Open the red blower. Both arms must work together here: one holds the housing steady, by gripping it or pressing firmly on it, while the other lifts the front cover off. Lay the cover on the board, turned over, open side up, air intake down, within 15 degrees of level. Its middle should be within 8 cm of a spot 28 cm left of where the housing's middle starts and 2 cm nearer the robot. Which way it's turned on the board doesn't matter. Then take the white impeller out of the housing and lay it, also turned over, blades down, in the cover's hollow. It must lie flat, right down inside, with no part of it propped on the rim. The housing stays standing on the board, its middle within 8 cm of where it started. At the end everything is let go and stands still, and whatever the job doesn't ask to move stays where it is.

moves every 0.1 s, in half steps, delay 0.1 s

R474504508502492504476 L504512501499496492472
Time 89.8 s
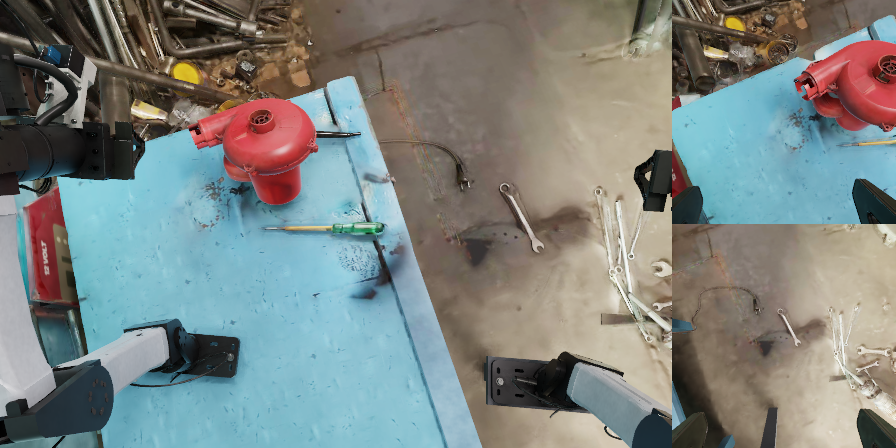C576 R602645304504588547600499493092 L421647317505589545600499491092

R448508516504486508476 L509522502499492484472
R425512524506480512489 L514530505501488476487
R413510523508478516500 L518526506504486471500
R407506521510478520500 L520522503505484466500
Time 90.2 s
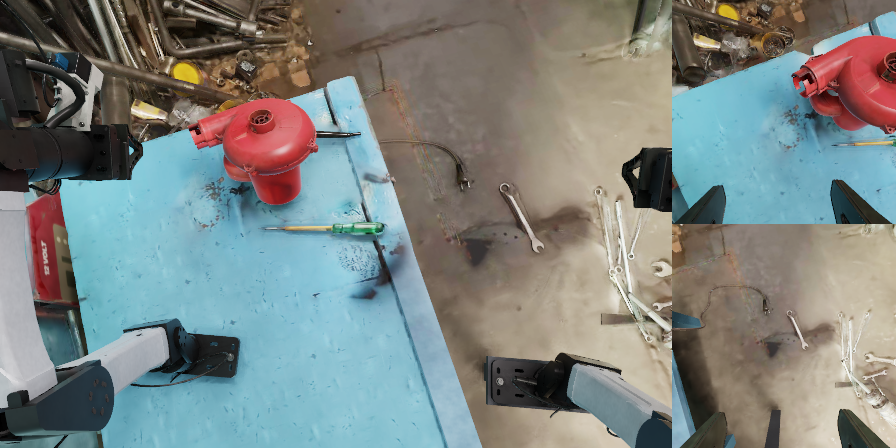C576 R593647308497588547600502503069 L422654318510591541600491496065

R434500511508484516500 L519506502506488475500
R433498510508484516500 L518508503506488472500
R424500515510482517500 L520512507507488470500
R407504518510476520500 L521520506505486466500
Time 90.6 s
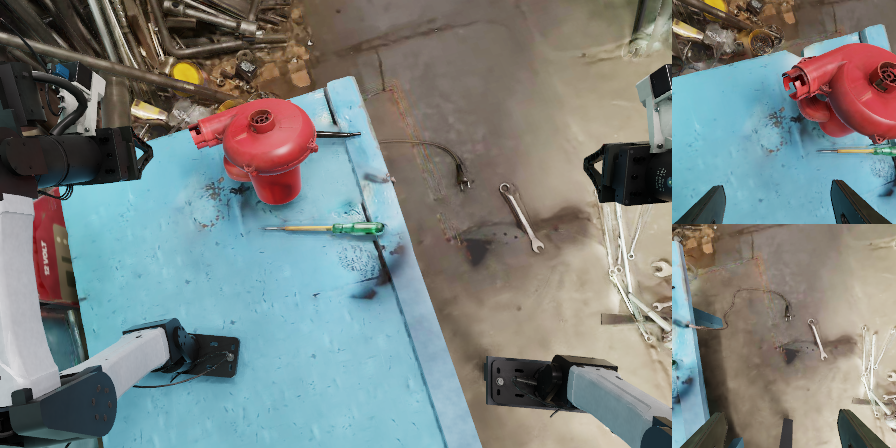C576 R582649312486586550599508513069 L423658318517589542598479503065

R432500507505484516500 L520508503505490474500
R432500507505484516500 L520508503505490474500
R425502514507482518500 L519510504508488473500
R410508517506476519500 L519518504507484468500
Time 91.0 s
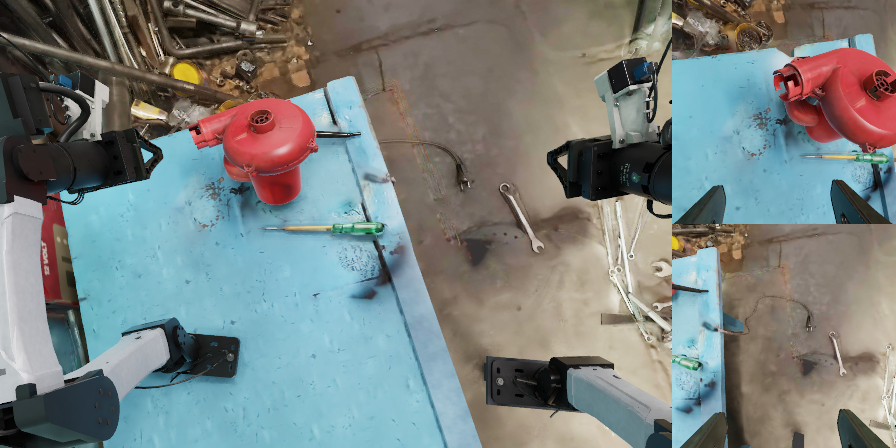C576 R571650315475582551596514524069 L426663319525587543594468509065

R434506508504482515500 L518508503505488474500
R433510510501482516500 L518508503505488474500
R424512515502480517500 L520510507506488472500
R408514519504476518500 L519518504504486468500
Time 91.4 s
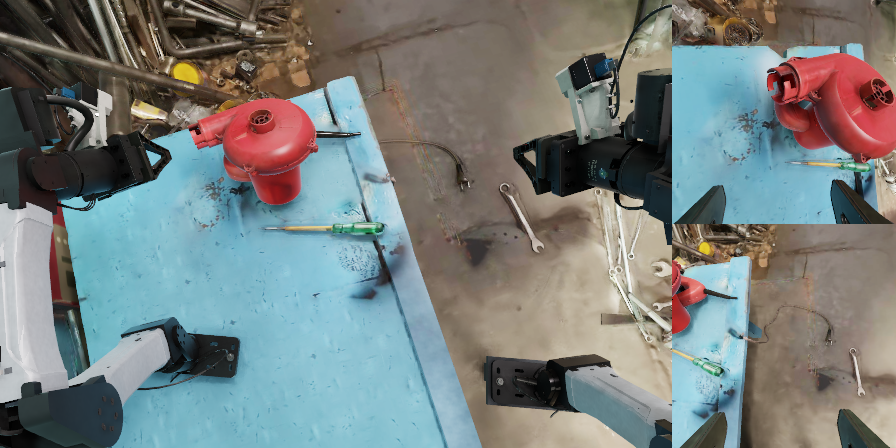C576 R560651318465578552592519534069 L427668319532583545589457516065

R433514510499482514500 L518508503505490474500
R434514508499482514500 L518506503505490474500
R425510514502480517500 L519508504507488470500
R408514516501474518500 L521516506505486466500
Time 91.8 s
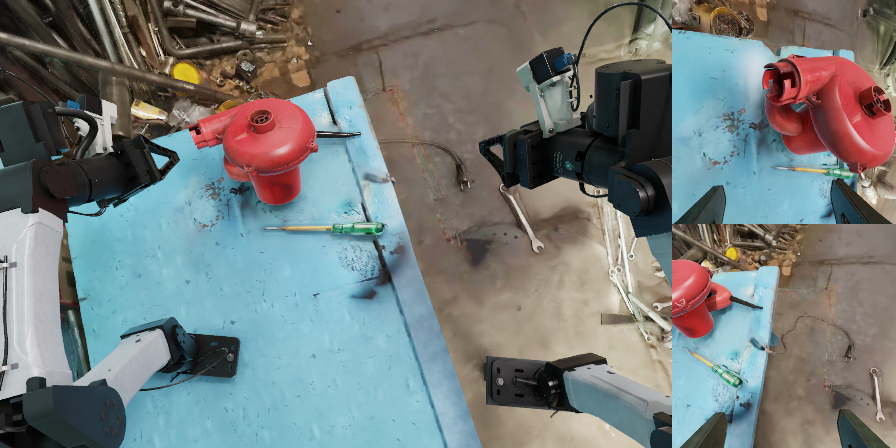C576 R549652322455574551587523544069 L429673320538579548582447522065

R432516507498480513500 L518506503503490472500
R432516507498480513500 L518506503503490472500
R424510511501478516500 L518508506504488471500
R408512513502474517500 L519518504502486467500
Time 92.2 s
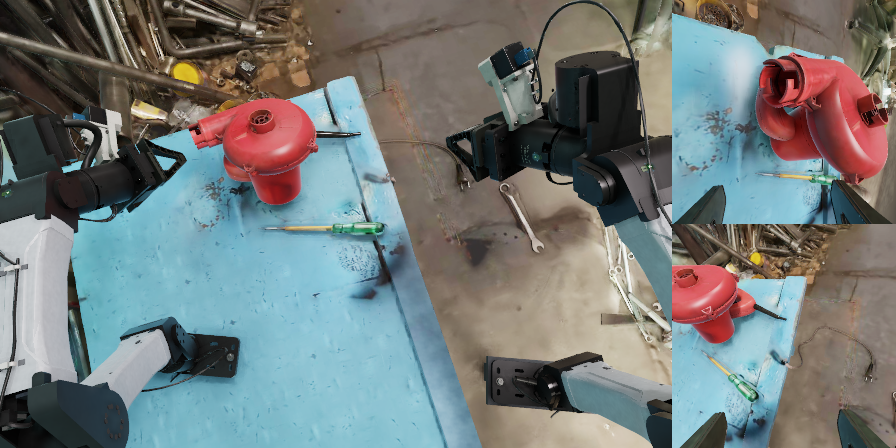C576 R538654325445569547580527553069 L431678320545574550573437527065

R432514504499480514500 L516506502502490474500
R432512504499480514500 L516506502503490472500
R426510509501478516500 L518506506506488472500
R409514512502472517500 L520516503502486467500
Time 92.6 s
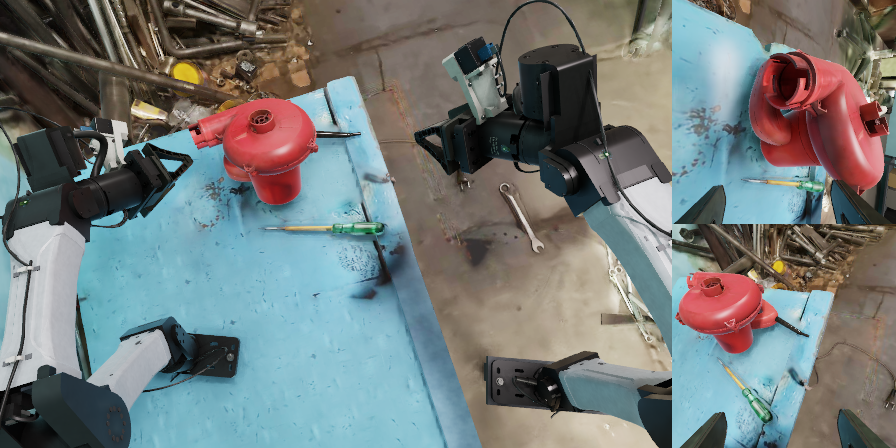C576 R525657329435564542571531563069 L433683321550568554562428532065

R432510504500478513500 L516506499500490473500
R431500506502478514500 L517506500502490471500
R423492512505478516500 L515508506504488471500
R407494518507472518500 L518518503501486466500
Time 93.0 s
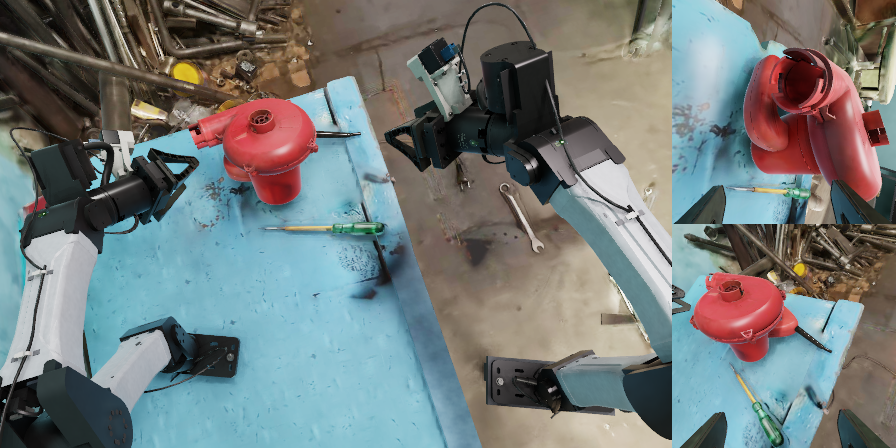C576 R516661331429561536564534569069 L435687322554562557553422535065

R431490508505478514500 L516508499499490472500
R430488507505482514500 L516508499499490472500
R422484511509482514500 L515510504502490471500
R405490517509482514500 L519520502498488466500
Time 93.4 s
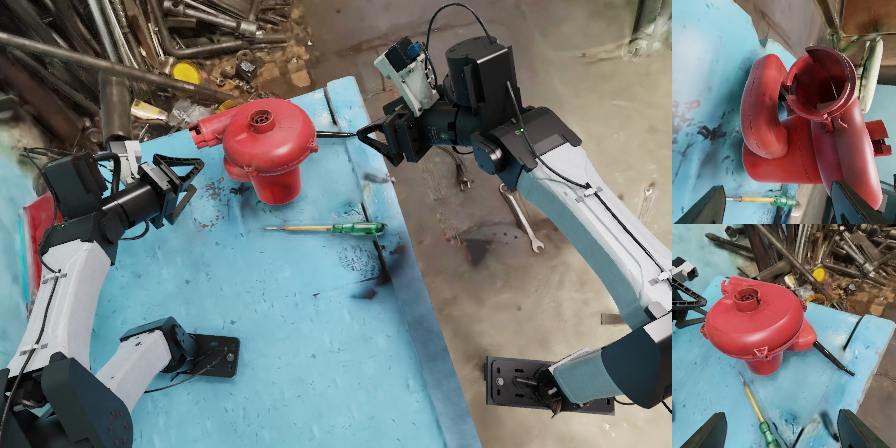C576 R506663334423556531556535575069 L437691323556555561541417537065

R431496508503486510500 L517512498496492472500
R434500508501490508500 L517516498493492470500
R428496513503494510500 L519518502497492468500
R414500515504494508500 L520526500496490465500
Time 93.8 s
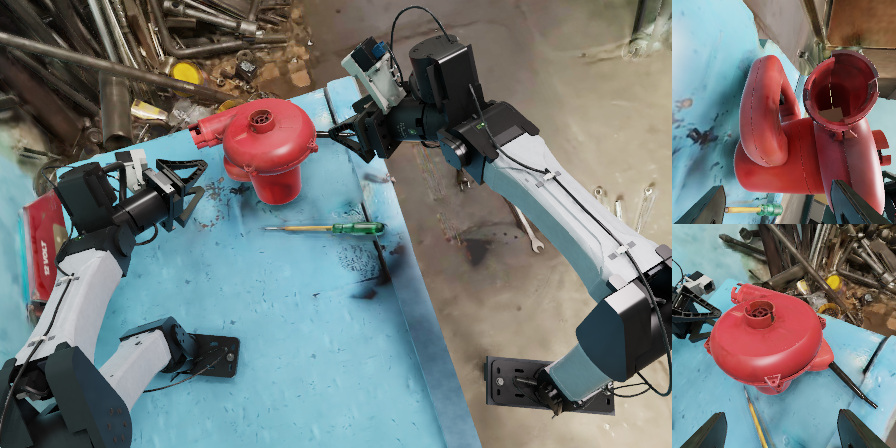C576 R495667336420553527551536578069 L438695324558547566528412538065

R436504509501496506500 L519520494492492471500
R445504514 L518518493489494472500
R448498519505502504500 L518512499495496474500
R446494519505502504500 L520516497495496476500
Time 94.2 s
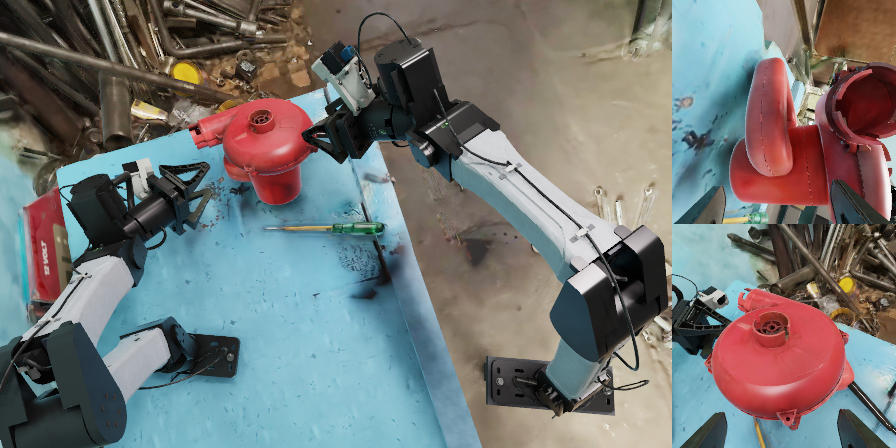C576 R486670337419553524548538579069 L438699324559541570515410540065

R452498514 L520516493494498478500
R459496514 L518510496494498481500
R465492514505504504500 L515506496495500484500
R468490513505504504500 L514506498496500485500
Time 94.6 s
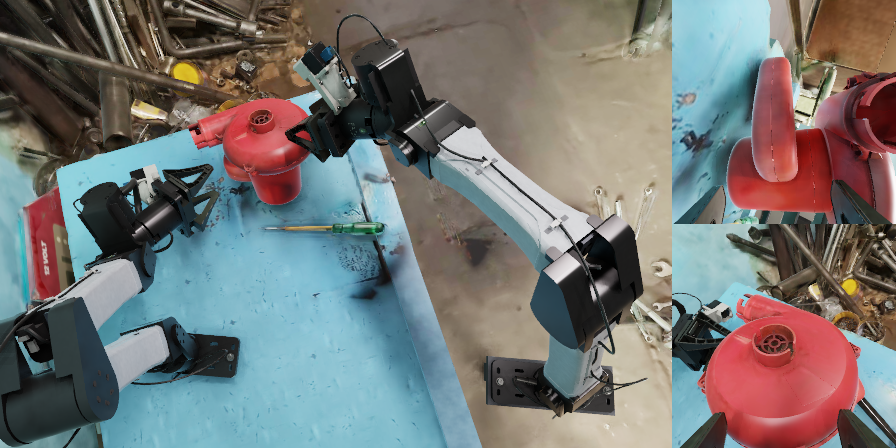C576 R480673338419553524548538579069 L440702324559538571506410543065

R469490512505502504500 L514504498498502489500
R472490511505502504500 L514504498498502489500
R474490511 L512500497499502492500
R476488509 L511500498499502492500
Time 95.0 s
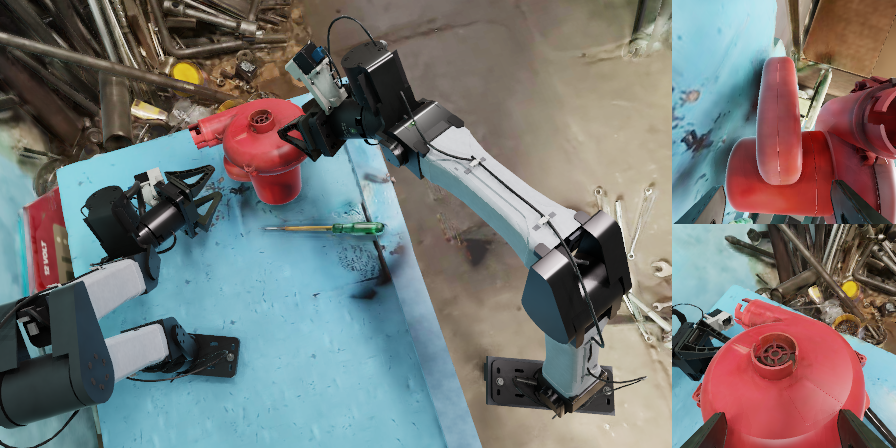C576 R477674339419553525549538579069 L441703324560535572501410544065

R476486509505500504500 L511500498500502493500
R478486509505500504500 L511500498500504493500
R482486507 L510500497499504494500
R485486506 L508496499
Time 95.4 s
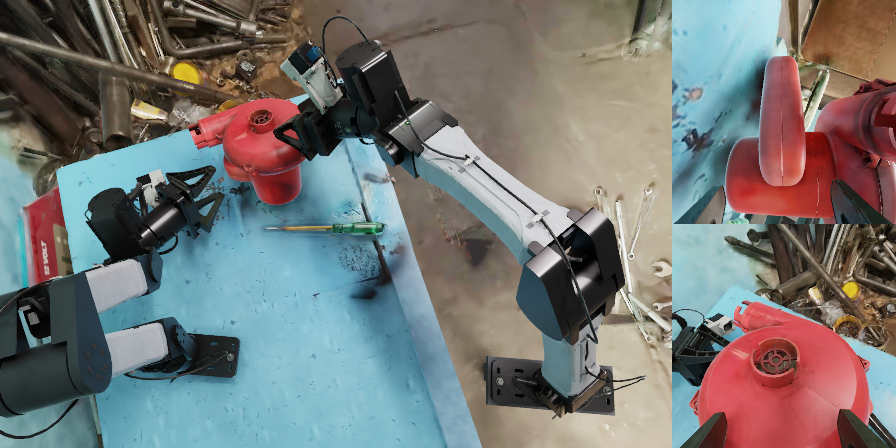C576 R476675339419553525549538579069 L441704324560535572498411545065

R485484506 L508492499
R485484506 L508492499504504498500
R486486505 L508492499504504498500
R486486505 L508494499
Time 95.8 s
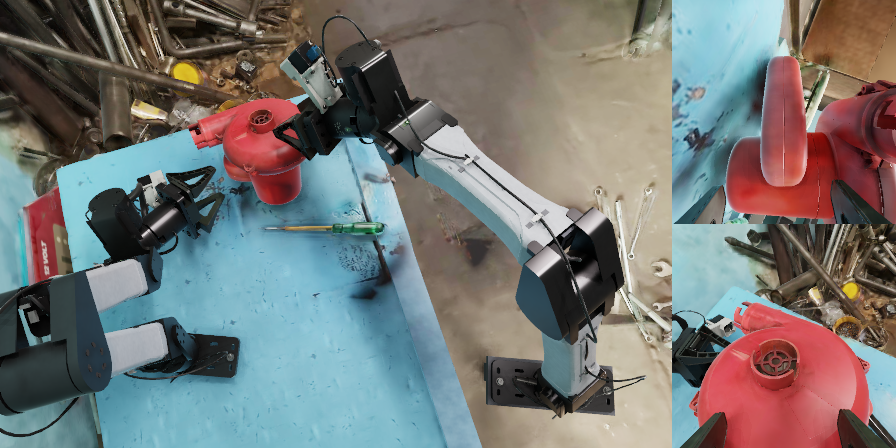C576 R476674339419553525549538579069 L441704324560535572498410544065

R486488505 L508494499
R486488505 L508494499
R486486505 L508494499
R486488505 L508494499
R486488505 L508494499
R486488505 L508494499503506500500
R486488505 L508496499
R486488505 L508494499
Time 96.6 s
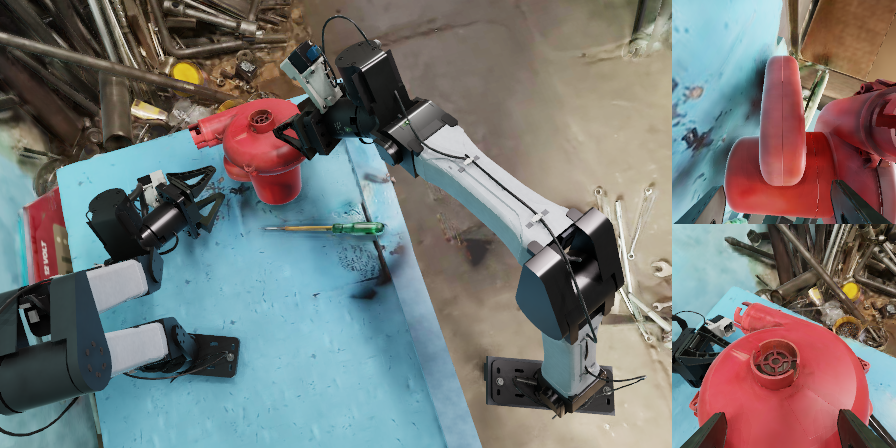C576 R476674339419553525549538579069 L441704324560534572498410544065

R489488504 L507494498
R493490502 L506494499
R496494502 L506494499
L506494499
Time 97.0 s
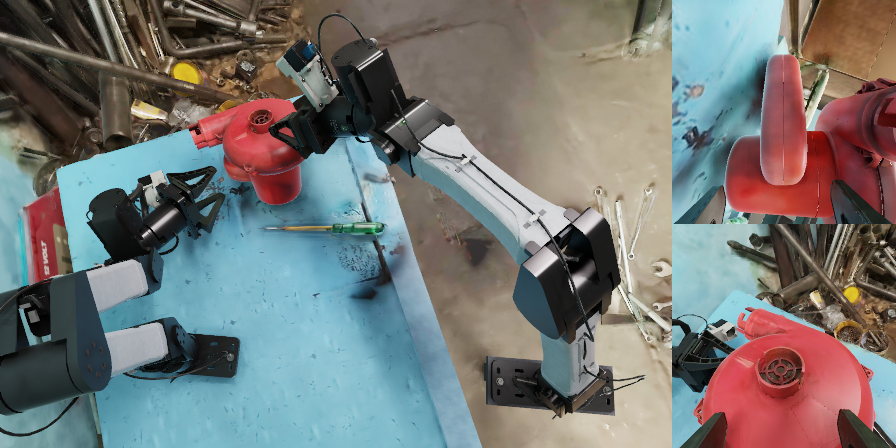C576 R474673340418552525548537579069 L441704324560534572498410544065

L506494499
L506494499
L506494499
L506494499
L504494501
L504494501
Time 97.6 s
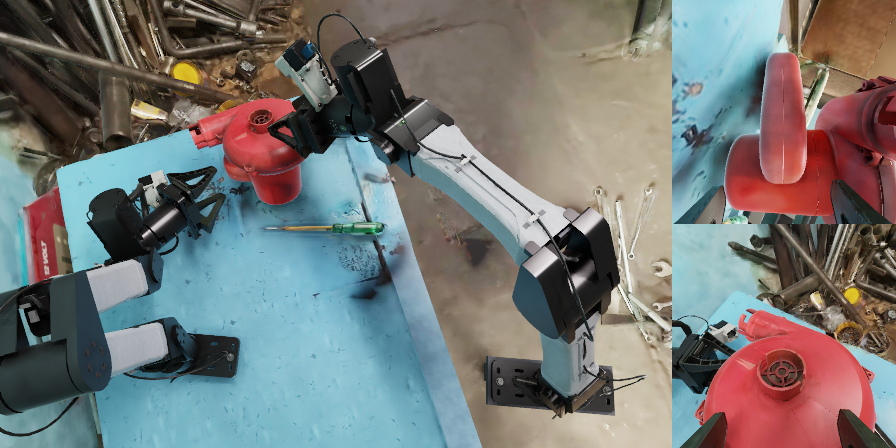C576 R474673340418551525548537580069 L441704324561534572498410544065

L503496502
L502496501
L500496503
L500496503
L500496503
L500496503
L500496503
L500496503
L500496503
R490506503 L507498510
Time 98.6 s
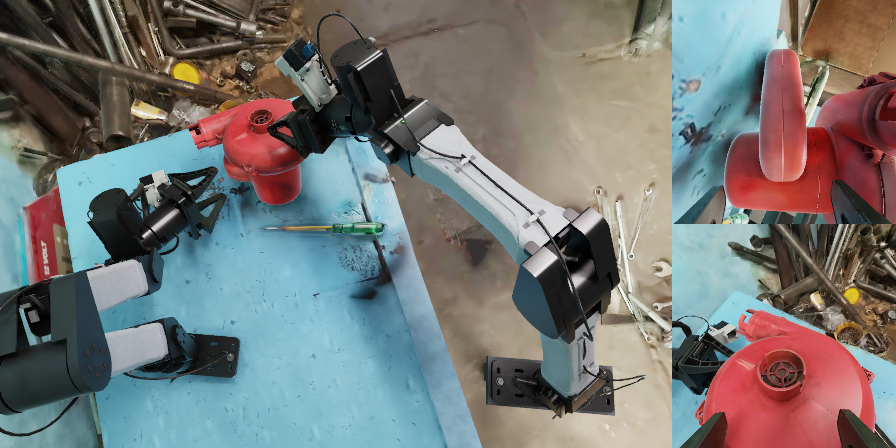C576 R474673340418551525548537580069 L442704323562534571498410544065

R481512506501502498500 L514500518
R468524509 L518504529501502498500
R466528509 L516510535
R471524508 L511506538
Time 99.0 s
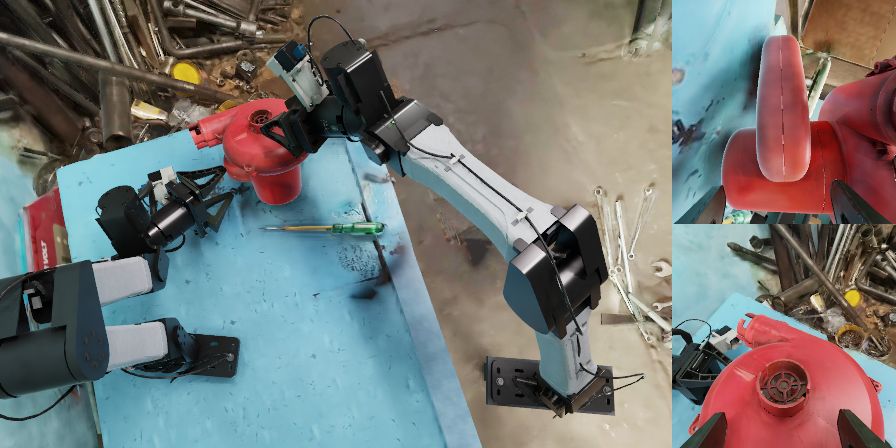C576 R469675341418551526548536580069 L446705325565533568501409543065

R478520509500502497500 L508502536498494499500
R480512510 L504500535500492500500
R484510508 L500500533500492500500
R486512505 L500500530500492500500
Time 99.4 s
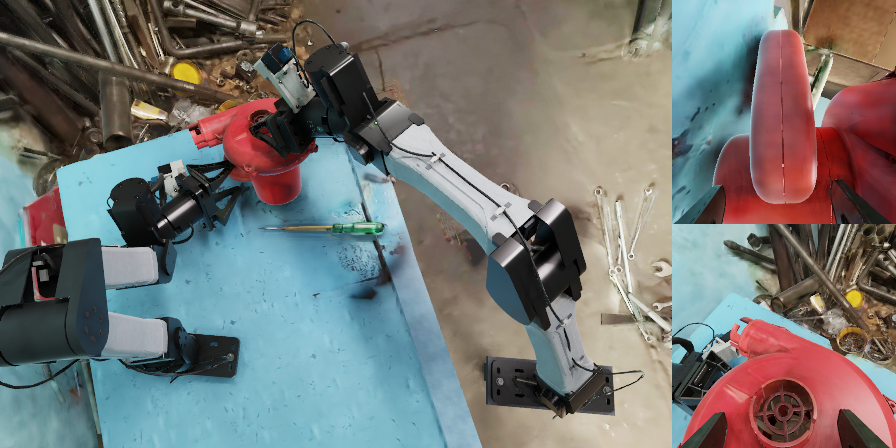C576 R465678342418552526548536580069 L449705328566533568501410543065

R489514504 L498500529500494500500
R489514504 L498498529500494500500
R490514503 L498498529501494498500
R494512501498502496500 L498498526501494498500
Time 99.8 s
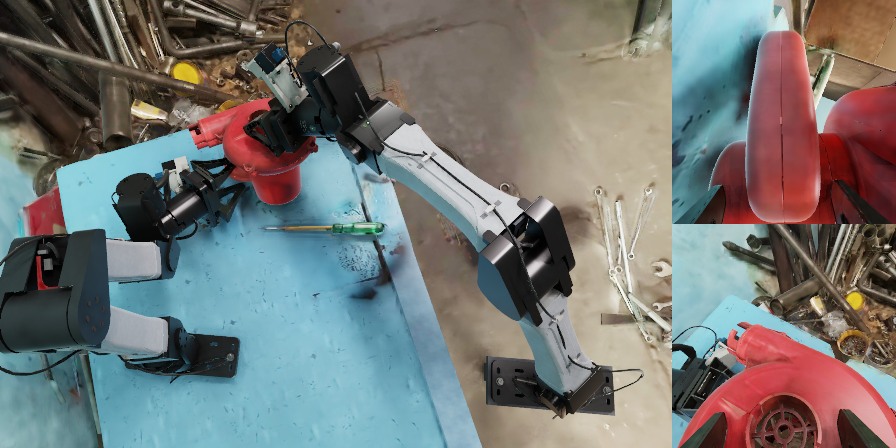C576 R463679343418551527548535580069 L451706330566533567502410543065

R496510499 L498500523500494500500
R498508499 L496498519500492500500
R500508500 L493496520500492500500
R503510500 L491496518501492498500
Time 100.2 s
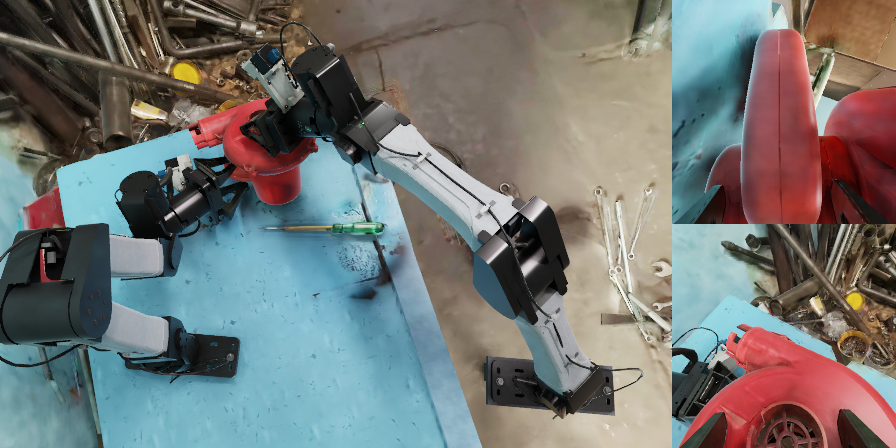C576 R461679343419552527549535580069 L451706330566533567502410543065

R503510500 L491496518501494498500
R504510498 L492498517500494500500
R504510498 L491498516500494500500
R504510498 L491496516500494500500
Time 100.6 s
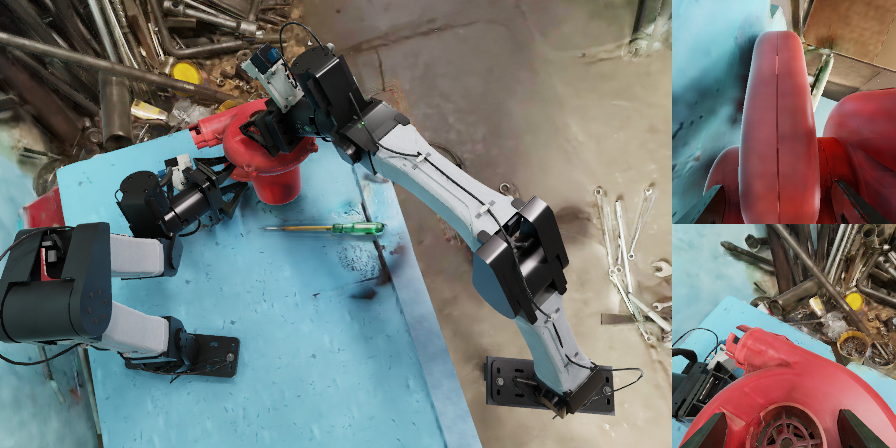C576 R461679343419552527549535580069 L451706330566533567501410543065

R504510498 L491496516500494500500
R504510498 L492496517500494500500
R504508498 L492496517500494500500
R503506500 L492496517500494500500
R503506500 L491496516500494500500
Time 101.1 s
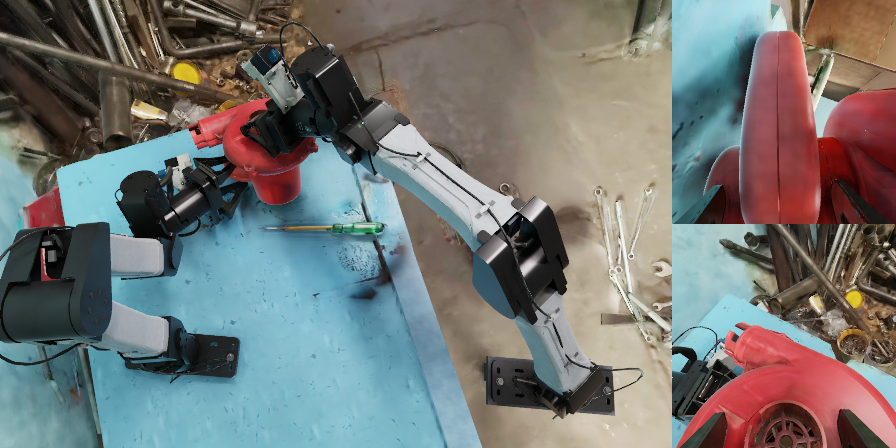C576 R462680343419553527549535579069 L451706330566533567501410543065

R503504500 L491496516500494500500
R503504500 L491496516503494500500
R503504500 L492494517503494500500
R502504501 L491496516500494500500
R502504501 L492498514500494500500
R502504501 L492498514500494500500
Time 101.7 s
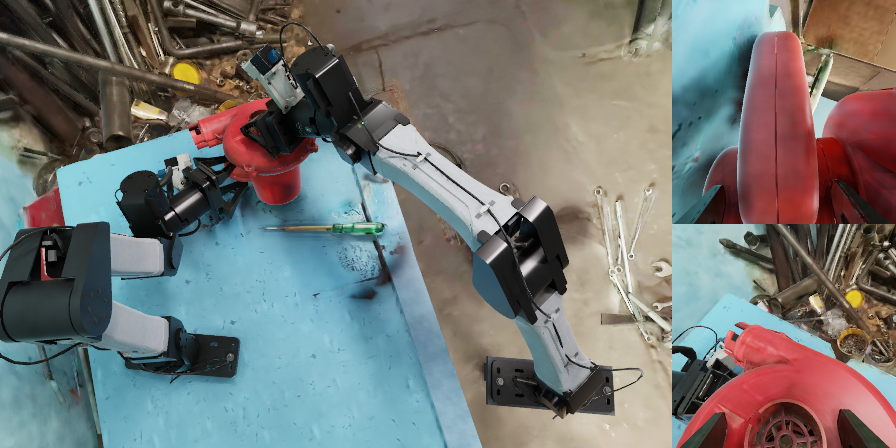C576 R462680343419553527550535579069 L451706331566533567501410543065

L492496514500494500500
L491496516500494500500
R502502501500500500460 L491496516500494500460
R502502501500500500460 L491496516500494500460
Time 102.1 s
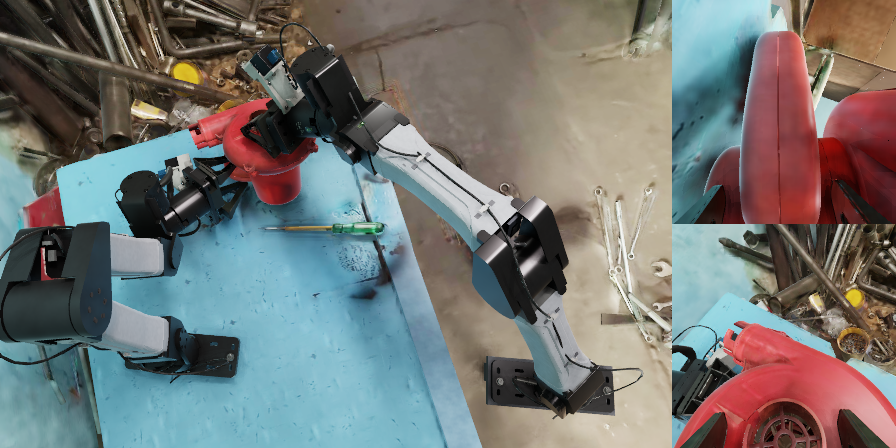C576 R462680343419553527550535579047 L451706330566533567501410543044

R502502501500500500460 L491494516503494500460
R500500500500500500460 L492496514500494500463
R500500500500500500460 L492496514500494500463
R502500501500500500460 L492496514500494500463
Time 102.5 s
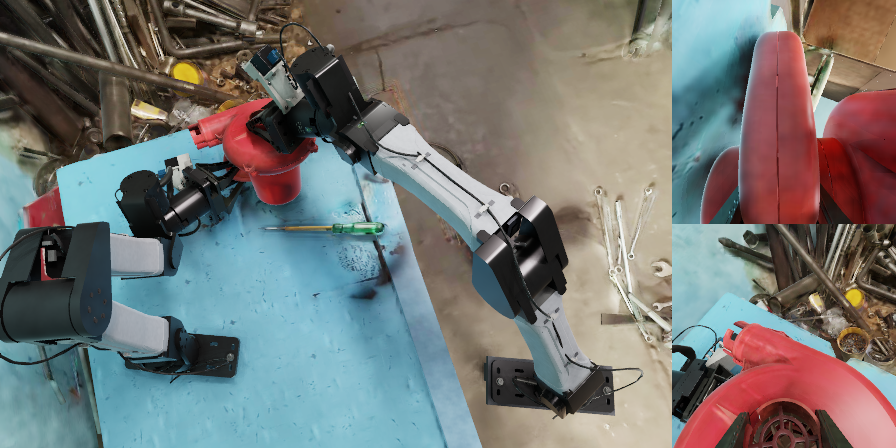C576 R462680343420553527550535579041 L451706331566533567501410543038

L492496514500494500490
L492496514500494500490
L492496514500494500490
L492496514500494500490
L492496514500494500490
L492496514
L493496512
L493496512
L493496512
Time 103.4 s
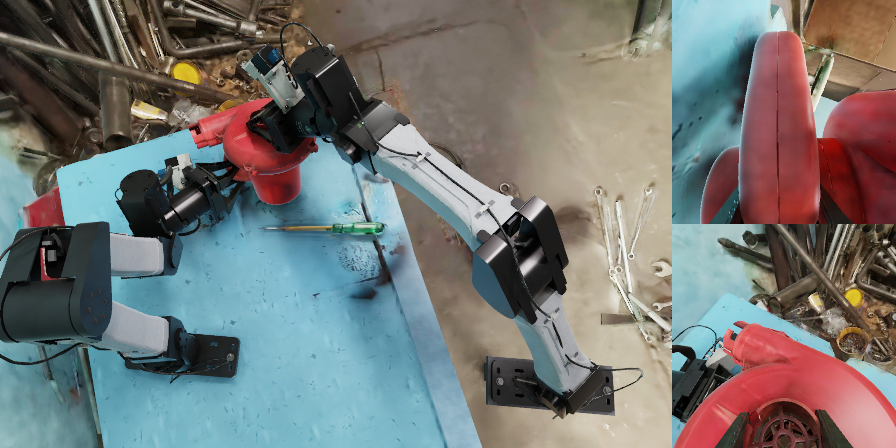C576 R462680343420553527550535579041 L451706331566533567501410543038

L494496511
L493496512
L493496512
L493496512
L494496511
L494496511
L494496511
R499486504 L497498508
R500470510 L499500502500498500490
R500444517498500503490 L500500500
R502422521497504508490
R504402521491510518490
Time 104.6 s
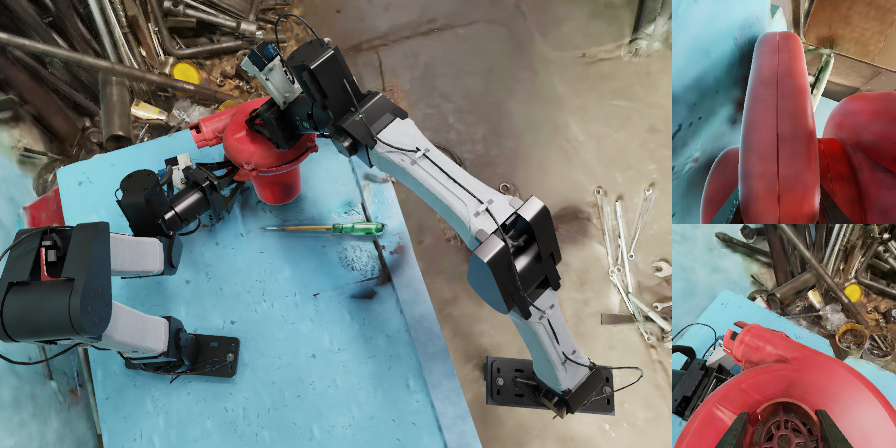C576 R462678344422557525551536578041 L452706331566533567501410543038

R510384520487514528490
R514392511478518533490
R518406499469520534490
R520408487466522539490
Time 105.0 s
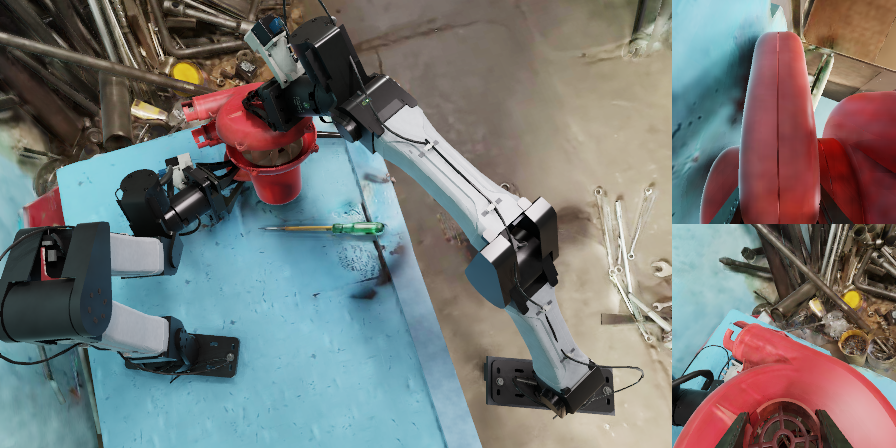C576 R463670348419551528554547570041 L452706331566533567501410543038

R525404476464522541490
R529394472466522542490
R532392471466522542490
R532396471466522542490
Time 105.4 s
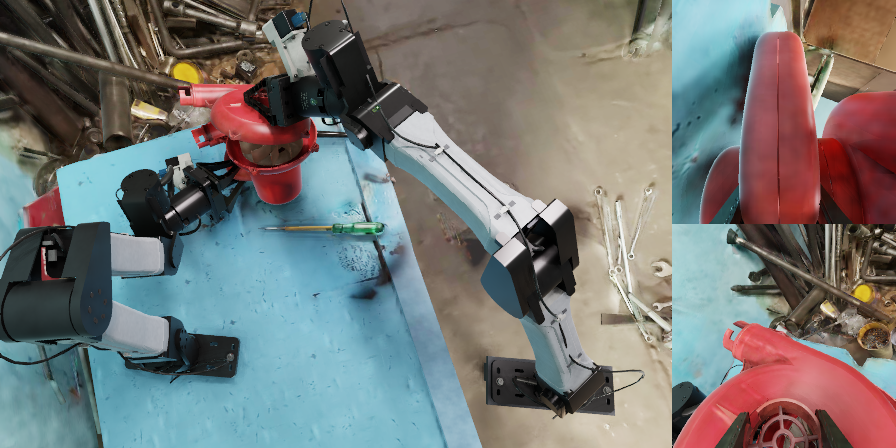C576 R465664346415543531553566553041 L452706331566533567501410543038

R533404472463522542490
R533410472463522540490
R534414475463524540490
R534412475464524541490
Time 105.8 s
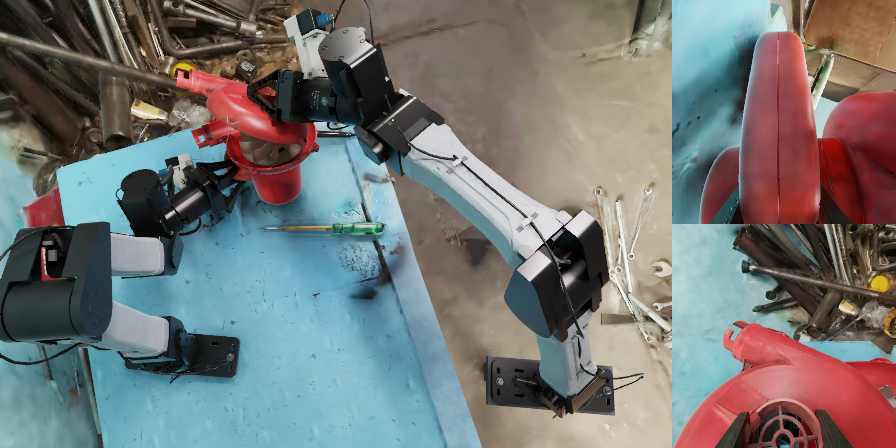C576 R467658343413535534546582534041 L452706331566533567501410543038

R535412476464526541490
R534412478466526539490
R531416478469524534490
R527422480477520530490
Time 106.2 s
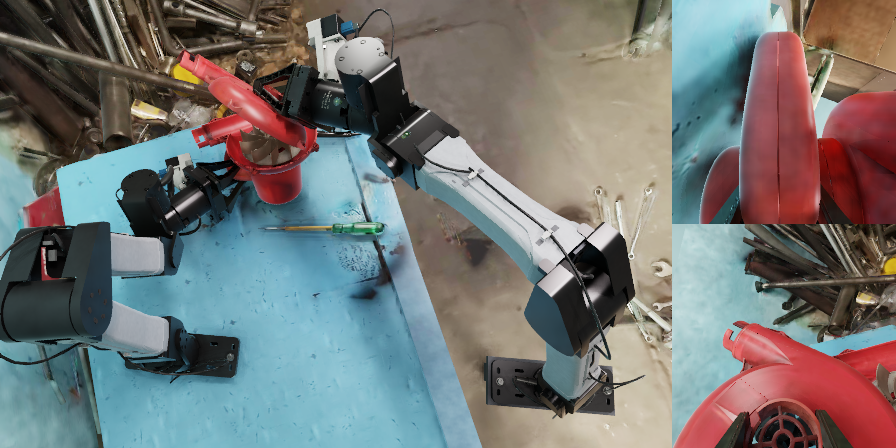C576 R471652342413528541535593510041 L452706331566533567501410543038

R525428484482518527490
R522432481484516525490
R520432480486514525490
R518432476489512524490
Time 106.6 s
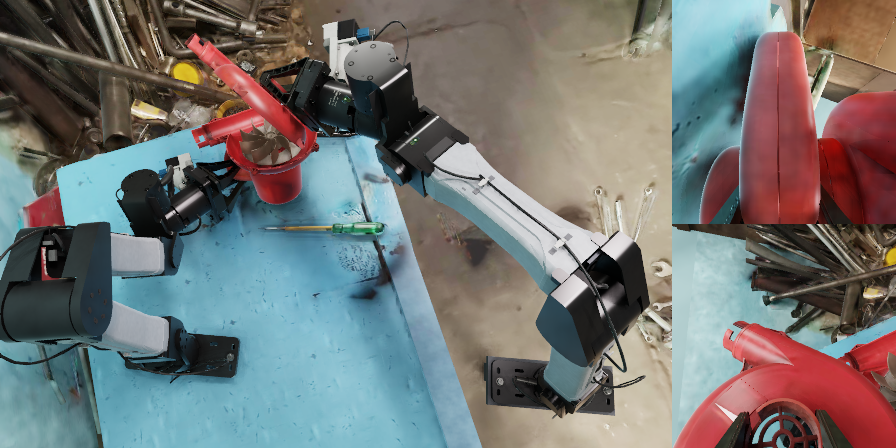C576 R473650342414526545528596499041 L452706331566533567501410543038

R516430475490512523490
R515434474493508520490
R512436477497506518490
R511440478501504516490
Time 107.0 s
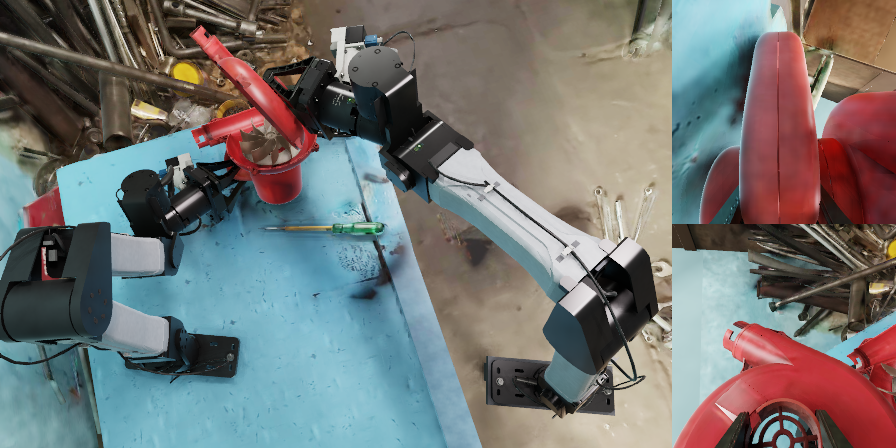C576 R474648341415524547523597491041 L452706331566533567501410543038

R510444480503504512490
R508446479504502511490
R508444479506500509490
R510444477507500510490
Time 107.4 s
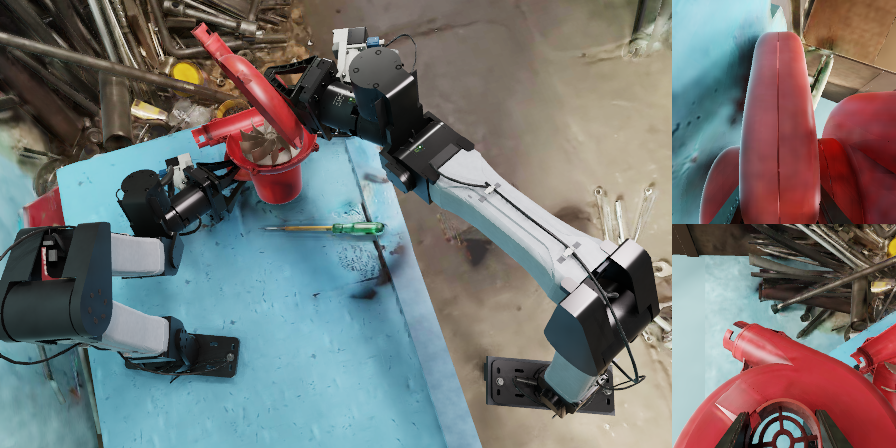C576 R474648341416524548522597490041 L452706331566533567501410543038

R508444479507500510490
R508444479507500510490
R508444479507500510490
R508444479507500510490
R508444479507500510490
R508444479507500510490
R508444479507500510490
R507450480507500508490
R505466486504500505490
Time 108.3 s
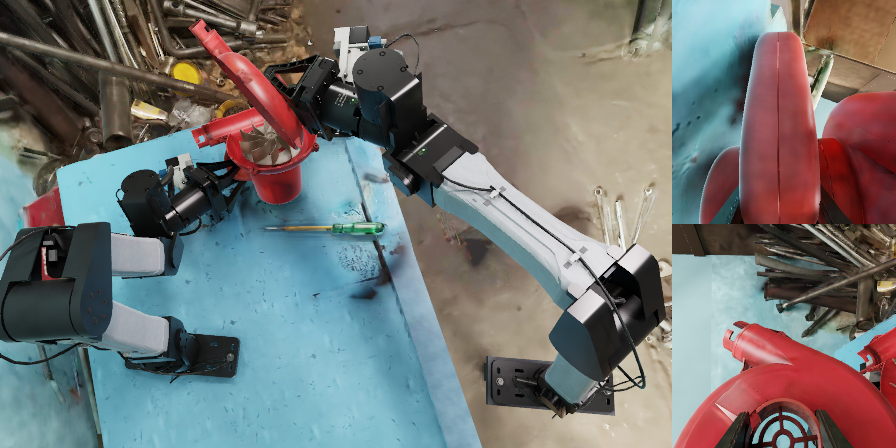C576 R475641339415519548518598493041 L452706331566533568501410543038

R504488495
R500506500
R499508502
R499508502
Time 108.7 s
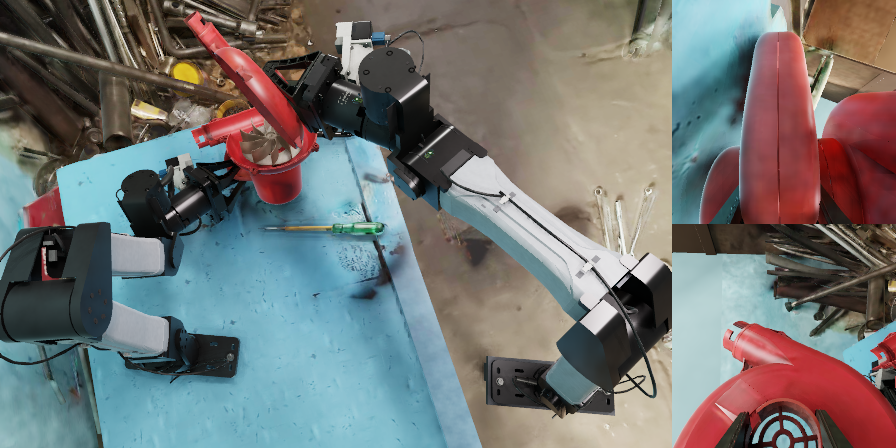C576 R475640339414518548517598493041 L452706331566533568501410543039

R500508503
R499508502
R499508502
R500508503
R499508502
R499508502
R499508502
R499508502 L501500498500502500527
R499508502 L501500498500502500527
R499508502 L503500500500504500523
R499508502 L508498496498506496500
R499508502 L509496494498506493500
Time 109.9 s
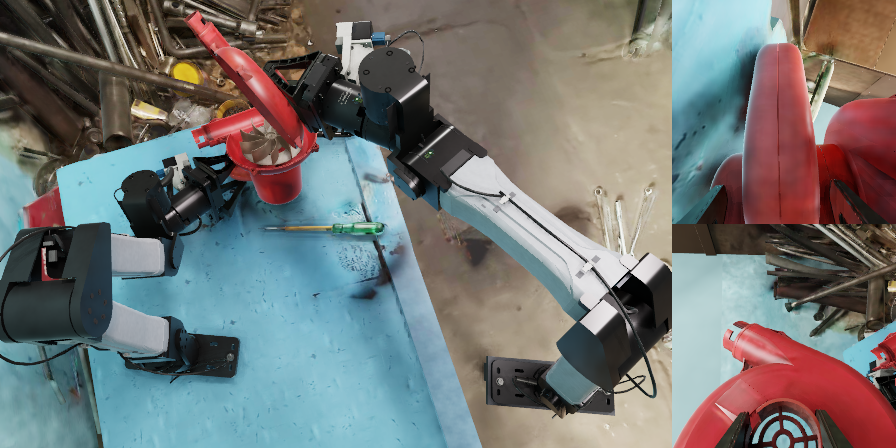C576 R475640339414518549517598493041 L450707332563535569503409542064

R499508502 L509494494496506492500
R499508502 L508494493496506492500
R499506502 L509494492497506490500
R499506502 L497488480497508490500
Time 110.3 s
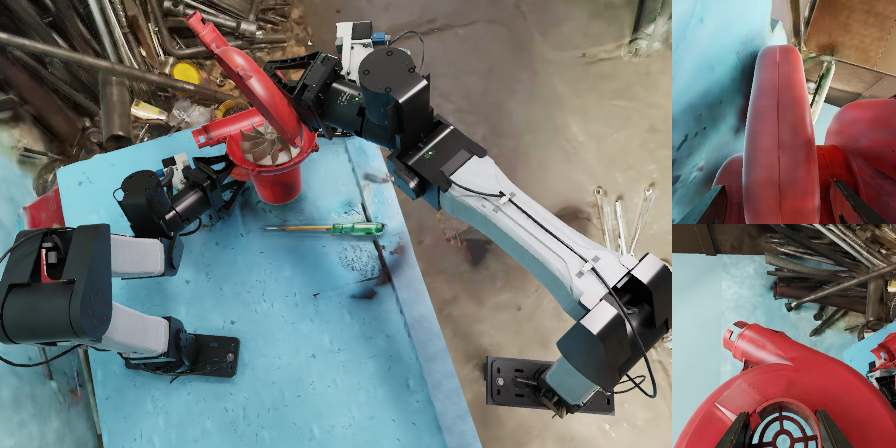C576 R475640339415518549517598493041 L450707331563535570504409542064

R499506502 L486484469496508492500
R499506502 L474464455500508493500
R499506502 L472448444506512495500
R499506502 L479416444517516500500
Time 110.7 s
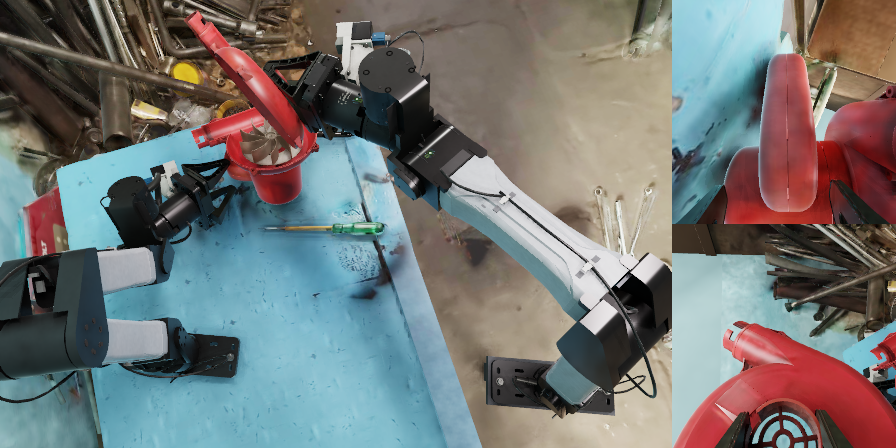C576 R475640339415518549517598493041 L443705326559538571503411546064

R499506502 L490390450525518506500
R499506502 L497358460538520513500
R499506502 L499336474544520518500
R499506502 L506320485550520523500
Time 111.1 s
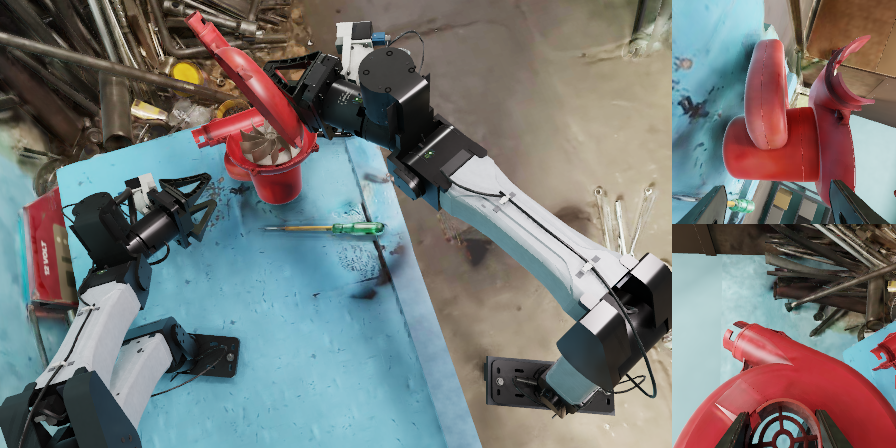C576 R475640339415518549517598493041 L440690317558537572511408538064

R499506502 L519322482551518526500
R499506502 L541332478548518526500
R499506502 L560340477545514526500
R499504502 L574348478541512526500
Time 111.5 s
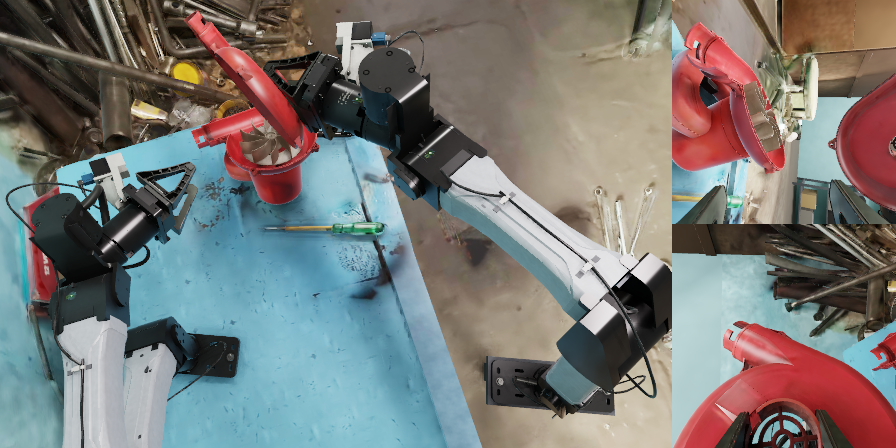C576 R475640339415518549517598493041 L447662313559527576533406508064

R499504502 L573354480536506525500
R499504502 L568358483535500526500
R499504502 L564356485538496526500
R499504502 L558358489538492526500
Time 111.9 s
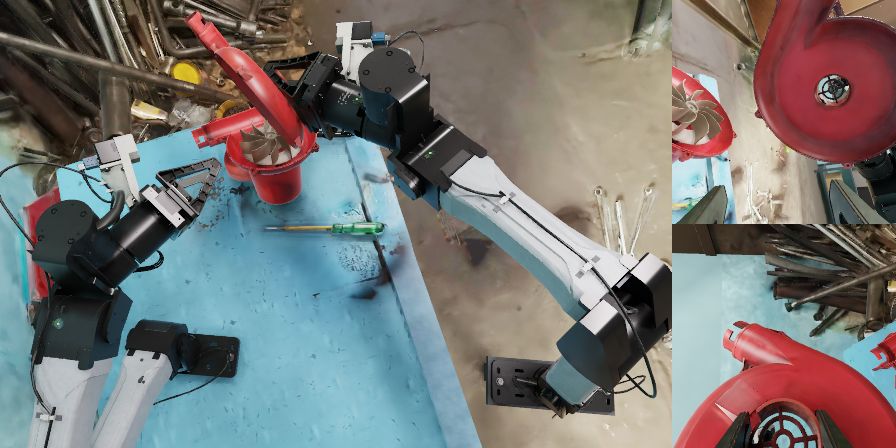C576 R475640339415518549517598493041 L460644308561521576546412488064

R499504502 L555366496536488525500
R499504502 L544396511529486522500
R499504502 L534418521522486517500
L520448523513488510500
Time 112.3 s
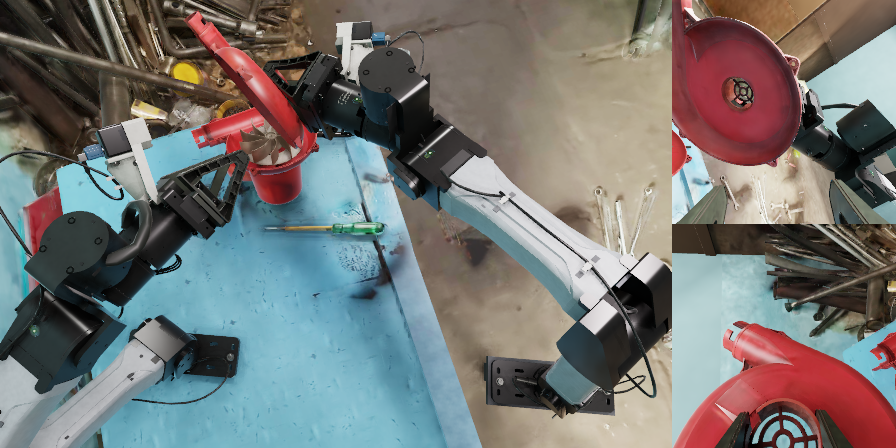C576 R475640339415518549517598493041 L470628307558516580558423473064

L517462520508494503500
L515468516
L519466512503504492500
L522468507502506491500
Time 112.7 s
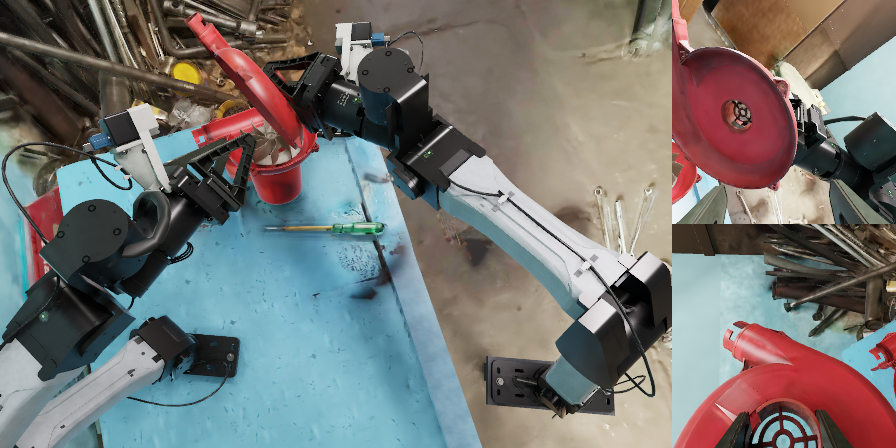C576 R475641339415518549517598493041 L471627310552517583564427475064

L522468504502508491500
L520468500502508491500
L518466496503508490500
L516466495501508488500
